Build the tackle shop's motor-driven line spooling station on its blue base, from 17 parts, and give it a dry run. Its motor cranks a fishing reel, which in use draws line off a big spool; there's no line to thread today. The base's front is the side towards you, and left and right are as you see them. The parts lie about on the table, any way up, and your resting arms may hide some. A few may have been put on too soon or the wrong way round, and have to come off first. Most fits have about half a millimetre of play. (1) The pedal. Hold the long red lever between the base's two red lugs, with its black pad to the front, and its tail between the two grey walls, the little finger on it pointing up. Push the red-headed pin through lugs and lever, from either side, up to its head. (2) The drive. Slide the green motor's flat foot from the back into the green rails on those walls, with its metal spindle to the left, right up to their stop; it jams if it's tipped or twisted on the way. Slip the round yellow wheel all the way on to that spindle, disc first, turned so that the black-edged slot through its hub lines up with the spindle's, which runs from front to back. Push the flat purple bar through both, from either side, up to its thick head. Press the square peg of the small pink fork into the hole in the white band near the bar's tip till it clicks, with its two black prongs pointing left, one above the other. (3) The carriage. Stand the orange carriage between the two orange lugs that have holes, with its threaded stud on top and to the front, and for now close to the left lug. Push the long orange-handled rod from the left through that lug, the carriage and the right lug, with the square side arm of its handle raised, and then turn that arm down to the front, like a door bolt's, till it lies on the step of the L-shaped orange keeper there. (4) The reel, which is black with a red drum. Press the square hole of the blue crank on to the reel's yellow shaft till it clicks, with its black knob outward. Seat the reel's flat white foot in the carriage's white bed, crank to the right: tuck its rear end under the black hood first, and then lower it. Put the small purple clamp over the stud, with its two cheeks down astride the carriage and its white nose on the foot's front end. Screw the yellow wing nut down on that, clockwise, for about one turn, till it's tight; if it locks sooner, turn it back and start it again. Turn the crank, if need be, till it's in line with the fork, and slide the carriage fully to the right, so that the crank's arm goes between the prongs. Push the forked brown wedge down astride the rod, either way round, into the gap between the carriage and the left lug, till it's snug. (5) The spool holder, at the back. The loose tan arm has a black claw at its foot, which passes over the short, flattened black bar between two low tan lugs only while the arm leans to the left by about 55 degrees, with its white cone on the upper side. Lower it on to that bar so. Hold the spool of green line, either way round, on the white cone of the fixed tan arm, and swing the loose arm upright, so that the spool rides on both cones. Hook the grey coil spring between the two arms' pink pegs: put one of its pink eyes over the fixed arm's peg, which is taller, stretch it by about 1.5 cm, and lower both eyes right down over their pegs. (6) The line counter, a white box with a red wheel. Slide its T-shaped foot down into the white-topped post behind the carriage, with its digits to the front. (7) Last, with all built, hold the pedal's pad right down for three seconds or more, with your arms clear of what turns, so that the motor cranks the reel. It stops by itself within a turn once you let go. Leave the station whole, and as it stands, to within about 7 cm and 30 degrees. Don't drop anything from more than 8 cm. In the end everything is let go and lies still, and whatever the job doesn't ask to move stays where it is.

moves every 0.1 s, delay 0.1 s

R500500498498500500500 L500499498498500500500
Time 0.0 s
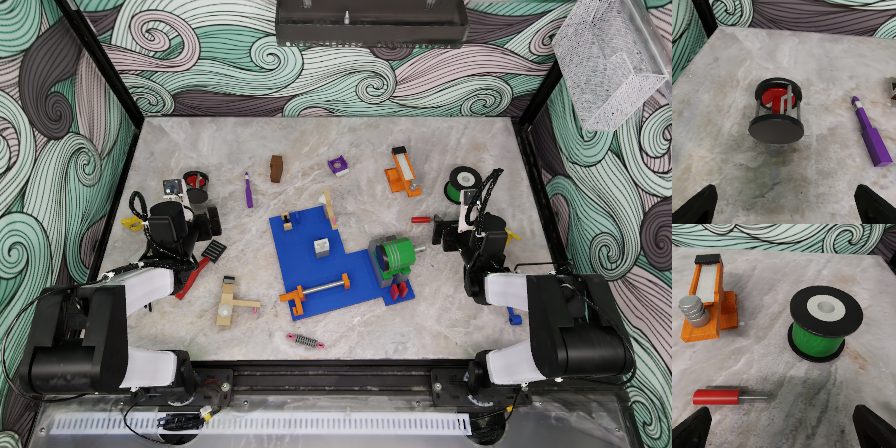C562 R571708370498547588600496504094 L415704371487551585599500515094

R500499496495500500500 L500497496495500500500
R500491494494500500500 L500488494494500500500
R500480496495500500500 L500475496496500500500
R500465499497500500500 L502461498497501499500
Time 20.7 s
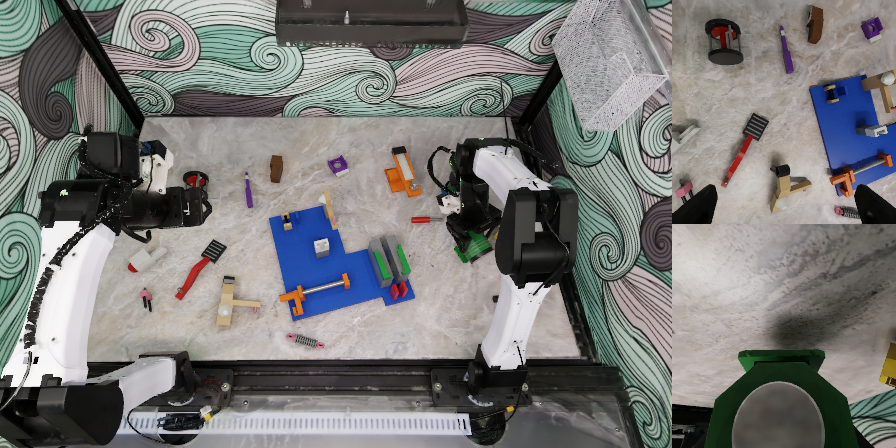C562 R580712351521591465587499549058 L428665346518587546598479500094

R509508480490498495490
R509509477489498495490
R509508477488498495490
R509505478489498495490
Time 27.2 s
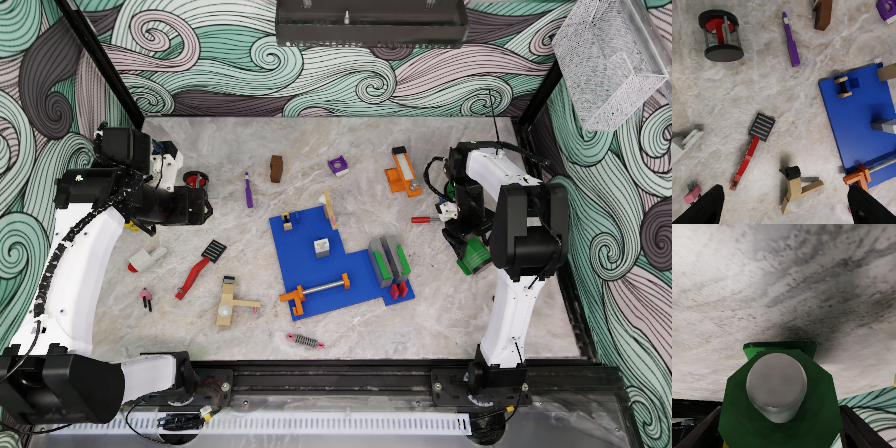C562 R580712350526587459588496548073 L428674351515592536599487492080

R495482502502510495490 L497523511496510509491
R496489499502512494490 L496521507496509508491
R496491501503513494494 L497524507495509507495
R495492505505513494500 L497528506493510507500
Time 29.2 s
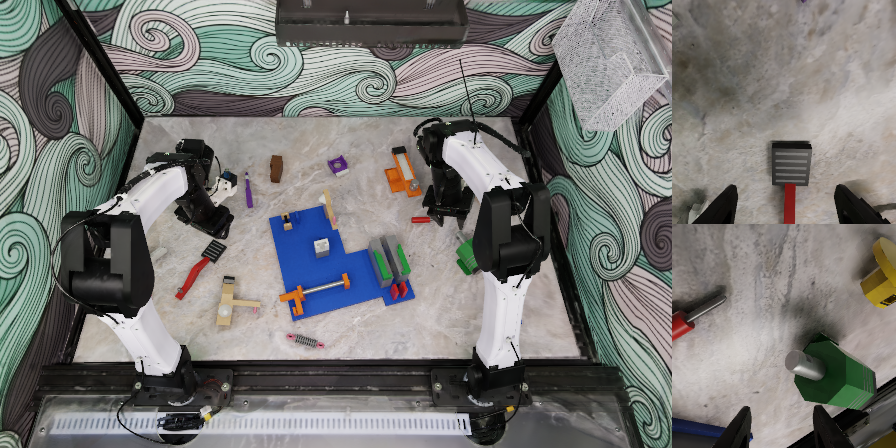C562 R567707361529593475586464464042 L427711360500600503589501454066

R488508519516526495500 L499506489495501501500
R487507519517526495500 L499504491496501501500
R487506520517526495500 L499502494
R486506519517526496500 L499502495
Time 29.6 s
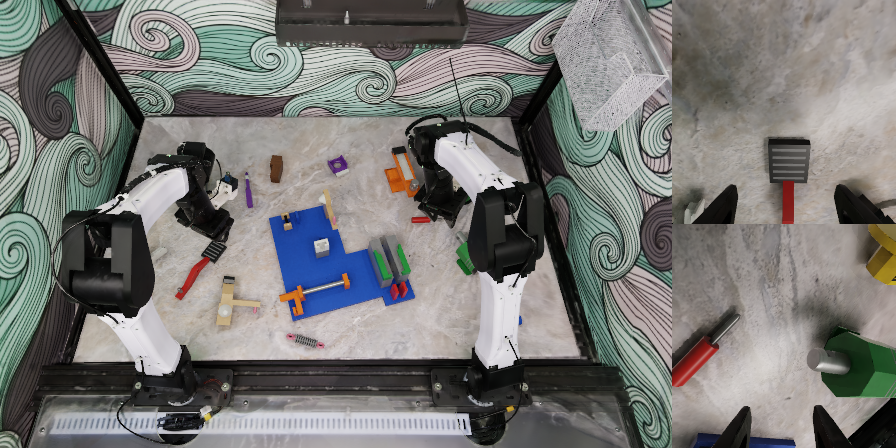C562 R563708364529594481572465440042 L427712358499600500588501453066

R486506520517526496500 L500501497
R487506519517527497500
R486506520517527497500
R486506520517527498500
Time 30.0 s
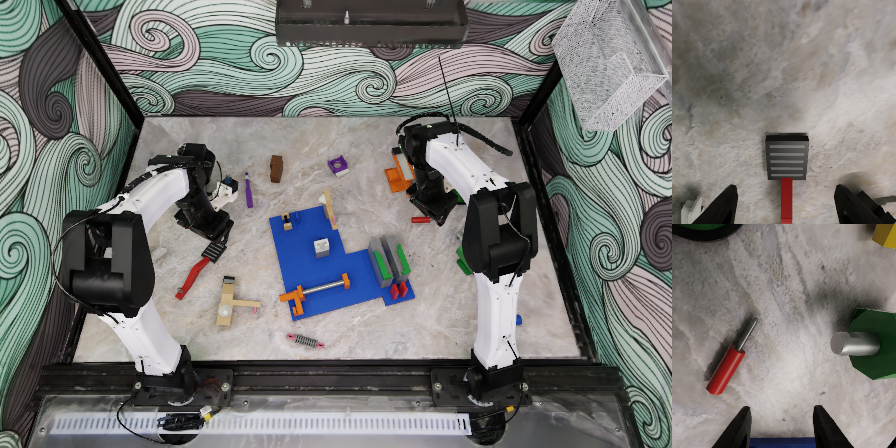C562 R558710368528595487552473419042 L426713357499600498588500453066

R486506520517527498500
R486506519517527499500
R486505519516526499500
R487504518515524500500
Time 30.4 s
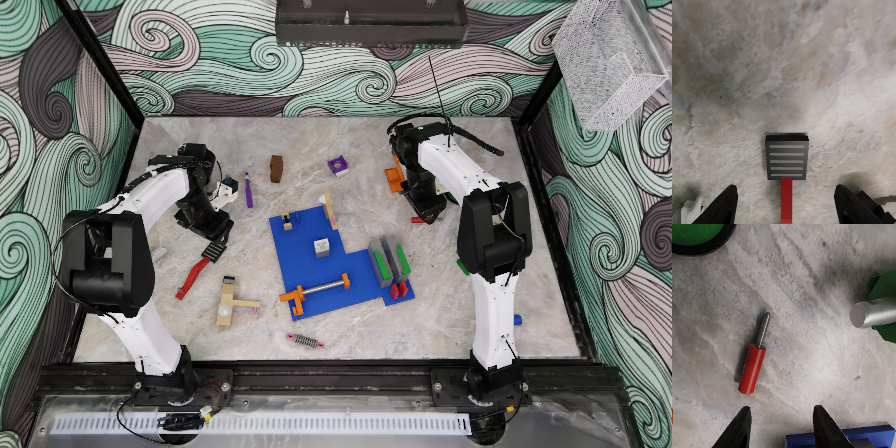C562 R554711371527596492533483407042 L426713357499600498588500452066

R490504516513519500500
R492504515511516500500
R492504514510514500500
R492503513510514500500
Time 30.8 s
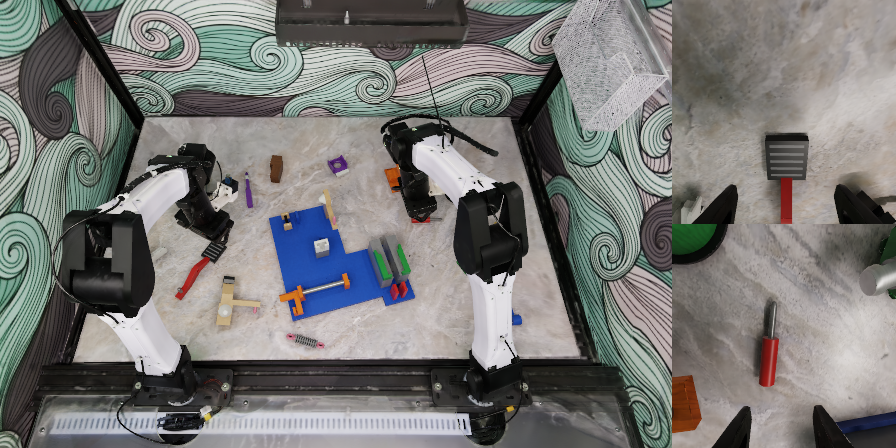C562 R550711373526596496515492402042 L426713357499600498588500452066

R491503513509511500500
R491503512508510500500
R494502512507507500500
R497502511505504500500
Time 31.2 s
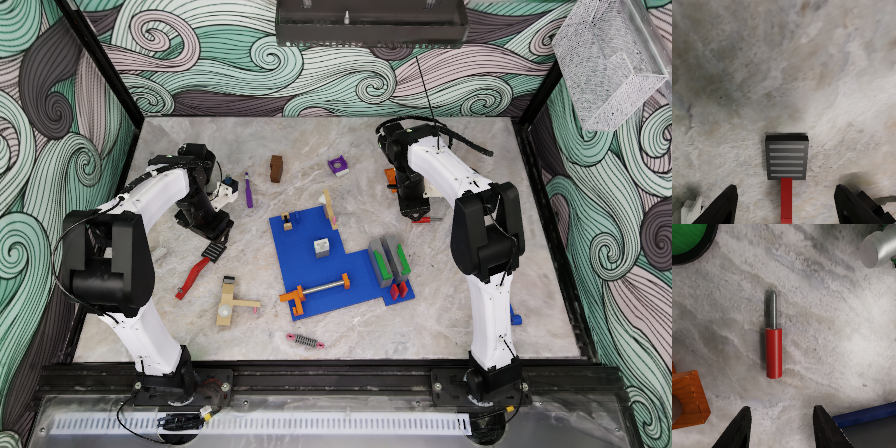C562 R548712374526597498505496400042 L426713357499600498588500452066

R499502510505502500500
R499502509504501499500
R500502509504501499500
R500502508503501499500
